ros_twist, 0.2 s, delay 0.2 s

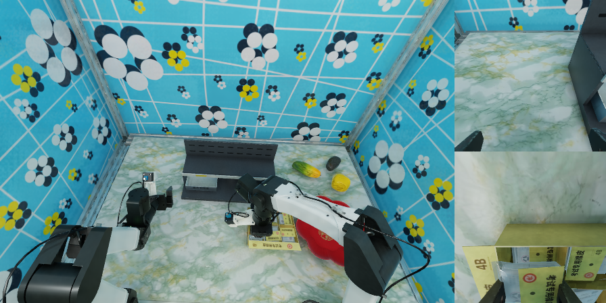R 251 -72 71, -1 -1 -100, 100 -2 -1, 42. L 388 304 82, 92 2 -40, 3 -100 1, 93. Camera -51 45 797, 67 0 -74, 3 -100 3

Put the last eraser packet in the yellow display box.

right_twist: {linear: {x: -0.006, y: 0.003, z: -0.021}, angular: {x: 0.00, y: 0.00, z: 0.00}}
right_gripper: {position: 0.039}
left_twist: {linear: {x: 0.000, y: 0.000, z: 0.000}, angular: {x: 0.00, y: 0.00, z: 0.00}}
left_gripper: {position: 0.093}
